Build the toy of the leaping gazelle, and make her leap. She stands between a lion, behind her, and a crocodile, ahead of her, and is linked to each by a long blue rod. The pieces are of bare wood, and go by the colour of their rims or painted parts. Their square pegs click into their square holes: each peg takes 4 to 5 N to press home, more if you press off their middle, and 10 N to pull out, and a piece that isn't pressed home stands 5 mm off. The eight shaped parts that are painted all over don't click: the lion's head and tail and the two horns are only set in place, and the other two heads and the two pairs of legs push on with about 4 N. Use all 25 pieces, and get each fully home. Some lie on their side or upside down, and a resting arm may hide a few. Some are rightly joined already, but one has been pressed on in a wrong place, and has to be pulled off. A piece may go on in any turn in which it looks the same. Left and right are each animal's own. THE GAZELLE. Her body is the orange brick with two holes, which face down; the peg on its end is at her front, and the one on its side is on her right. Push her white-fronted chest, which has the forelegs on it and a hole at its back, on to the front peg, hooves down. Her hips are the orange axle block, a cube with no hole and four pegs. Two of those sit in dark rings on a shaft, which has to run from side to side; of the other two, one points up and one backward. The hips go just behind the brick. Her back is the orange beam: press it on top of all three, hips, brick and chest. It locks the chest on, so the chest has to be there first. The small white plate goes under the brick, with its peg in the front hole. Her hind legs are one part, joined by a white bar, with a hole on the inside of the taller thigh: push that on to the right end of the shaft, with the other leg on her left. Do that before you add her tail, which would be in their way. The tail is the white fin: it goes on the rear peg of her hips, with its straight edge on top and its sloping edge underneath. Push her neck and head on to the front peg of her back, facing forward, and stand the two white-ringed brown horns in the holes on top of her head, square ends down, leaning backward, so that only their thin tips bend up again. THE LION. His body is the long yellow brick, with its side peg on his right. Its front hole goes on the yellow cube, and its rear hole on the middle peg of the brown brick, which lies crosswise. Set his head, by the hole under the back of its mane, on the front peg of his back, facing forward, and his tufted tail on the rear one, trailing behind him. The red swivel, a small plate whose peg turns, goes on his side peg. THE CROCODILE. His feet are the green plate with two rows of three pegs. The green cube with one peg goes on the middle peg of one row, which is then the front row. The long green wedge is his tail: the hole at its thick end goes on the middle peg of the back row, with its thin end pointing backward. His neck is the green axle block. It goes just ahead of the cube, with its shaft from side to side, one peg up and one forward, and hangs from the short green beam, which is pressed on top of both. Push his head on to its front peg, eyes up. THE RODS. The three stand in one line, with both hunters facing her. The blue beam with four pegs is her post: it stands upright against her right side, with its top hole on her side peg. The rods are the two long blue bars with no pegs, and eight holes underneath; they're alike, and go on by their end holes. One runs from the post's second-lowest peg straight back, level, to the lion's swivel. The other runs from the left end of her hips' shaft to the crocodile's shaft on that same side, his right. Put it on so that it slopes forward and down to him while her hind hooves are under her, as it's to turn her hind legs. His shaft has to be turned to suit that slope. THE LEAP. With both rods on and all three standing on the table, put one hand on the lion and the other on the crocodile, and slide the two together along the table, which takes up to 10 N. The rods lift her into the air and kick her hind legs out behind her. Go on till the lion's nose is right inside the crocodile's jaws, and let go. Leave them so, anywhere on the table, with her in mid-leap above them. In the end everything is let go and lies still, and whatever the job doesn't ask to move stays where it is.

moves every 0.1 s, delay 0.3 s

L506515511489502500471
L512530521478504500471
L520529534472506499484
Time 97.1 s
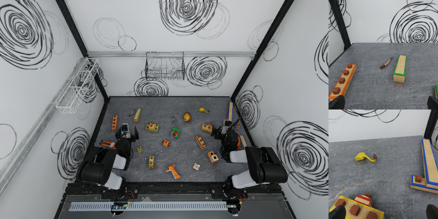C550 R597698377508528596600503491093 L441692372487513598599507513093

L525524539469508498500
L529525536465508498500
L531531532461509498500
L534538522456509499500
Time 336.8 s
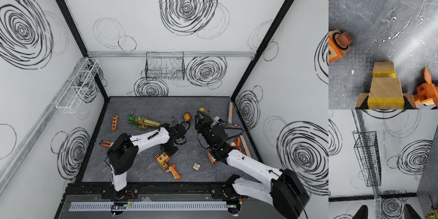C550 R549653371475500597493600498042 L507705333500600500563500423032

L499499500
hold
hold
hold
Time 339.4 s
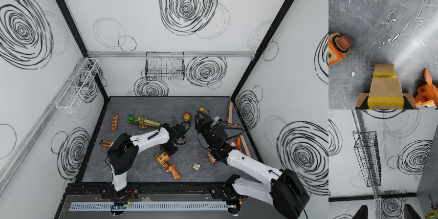C550 R549653371475500597493600498042 L507706333500600500562500422032

L501506506503498500490
L504506508504498499490
L505505510505498498490
L504506506503498498490
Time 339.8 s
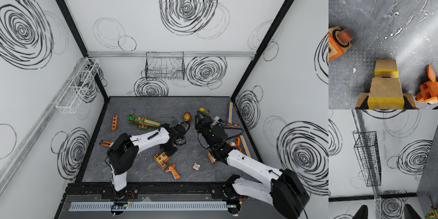C550 R549653371475500597493600498042 L506706333498600500562501422032

L502506502501498499490
L501507499500498500490
L501507497499499500490
L501507497
L501507499
L501507499
L501507499
L501507499
L501507499
L501507499
L500507498
L500506499
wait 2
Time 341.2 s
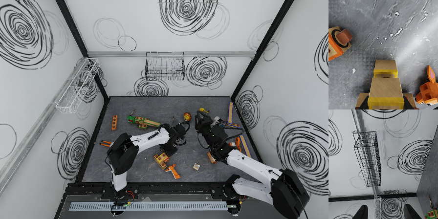C550 R549653371475500597493600498042 L506707333499600501563501422032

hold
L498506499498501501490
L496511499497502502490
L495514498497502503490
L494516496496502504490
L492516495496502504490
L491517494495502505490
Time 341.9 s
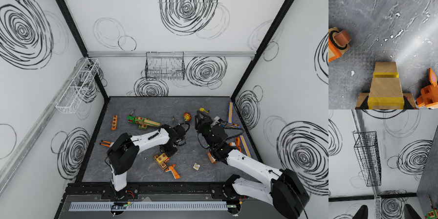C550 R549653371475500597493600498042 L506708333499600501563501422032

L491517494495501505490
L491517494495501505490
L491517494495502505490
L491517494495502505490
L493512496496502504490
L496507498498501502490
L497504499498502501490
L499501501499502500490
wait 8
L496491498499501501490
L494481495498500502490
L490472500
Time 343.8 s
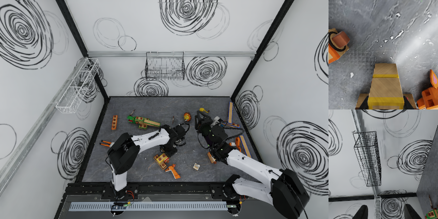C550 R549653371475500597493600498042 L506709333499600500562501422033

L487464505500501500490
L477468515
L466473519502500498490
L464477519
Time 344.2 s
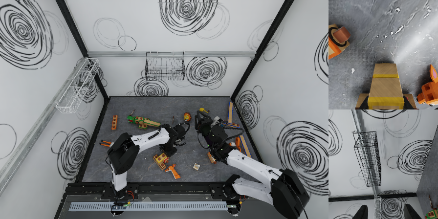C550 R549653371475500597493600498042 L505706333497600499562501422033

L461482515502499499490
L459488510501500500490
L455491508500499500490
L465490507
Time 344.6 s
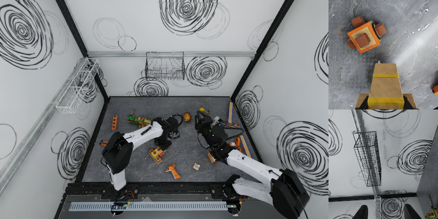C550 R549653371475500597493600498042 L497702341499600501564501423033

L466489506502500499490
L465490504502500499490
L458491504502499499490
L465490504
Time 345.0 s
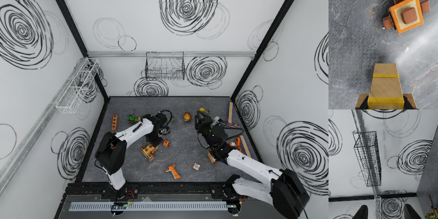C550 R549653371475500597493600498042 L483702345499600499567500426033

L466491502503500499490
L465492499503500499490
L458493498502498499490
L465492499
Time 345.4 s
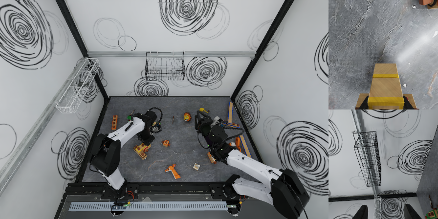C550 R549653371475500597493600498042 L471702347499600499570500428033

L467493497503499499490
L466494493503500500490
L460495490503499500490
L467493492
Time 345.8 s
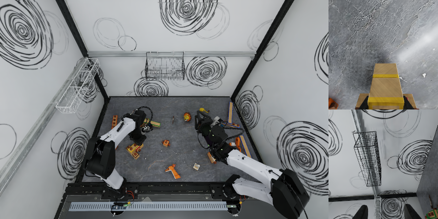C550 R549653371475500597493600498042 L459702348499600499573500432032

L469495492503499500490
L471497491503498500490
L470498489503497500490
L475497491503498500490
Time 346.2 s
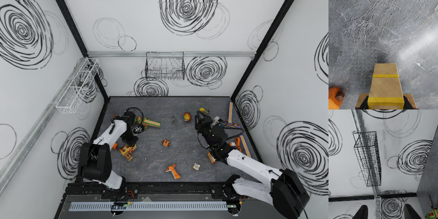C550 R549653371475500597493600498042 L448703346499600499576500435032

L483499494504498500490
L488502496504498501490
L490503496503498501490
L492501498503498501490
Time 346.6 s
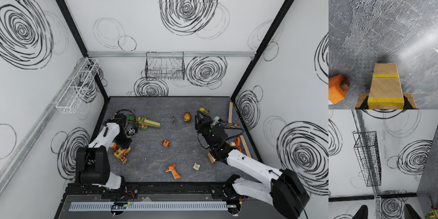C550 R549653371475500597493600498042 L438705343500600500579500439032

L494500500503499501490
L496500499502499500490
L497501497
L498502496500499500490
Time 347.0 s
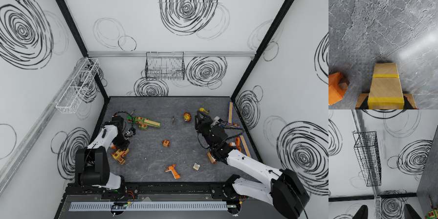C550 R549653371475500597493600498042 L436708341500600500580500440032

L499502496
L499502496
L499501496
L499501496
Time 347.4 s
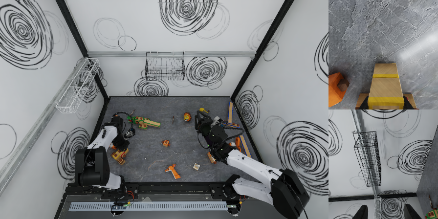C550 R549653371475500597493600498042 L436708341500600500581500441032

L499501496
L499501496
L499501496
L499501496
L499501496
L499501496500499500534
L499501496500499500534
L499500497500499500524
L499498499
L499497499
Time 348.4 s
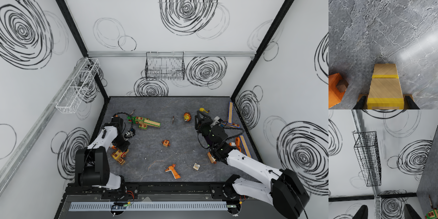C550 R549653371475500597493600498042 L436709341500600500581500441053

L499497498
L499497498
L500487496498499500500
L501477494497500499500
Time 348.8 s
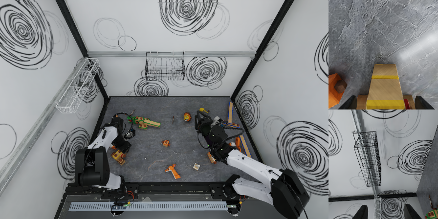C550 R549653371475500597493600498042 L436710340500600500581500441065

L499466503500497499500
L497460513504494499500
L491463532510487499500
L485468547514480498500
L478476558516475496500
L474480566518473495500
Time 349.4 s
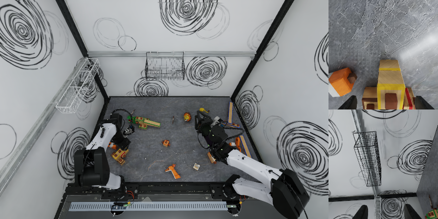C550 R549653371475500597493600498042 L435700345500600504582503443065

L469484570521473495500
L467484574523474495500
L463490574525474495500
L460495574525475495500
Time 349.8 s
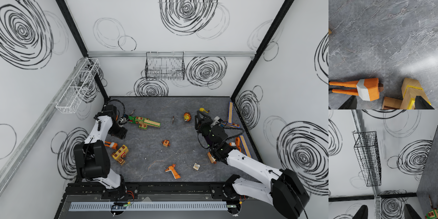C550 R549653371475500597493600498042 L427696363500598518594506465065

L457500569525475495500
L455502567524476495500
L460503558521480496500
L465504551518484497500
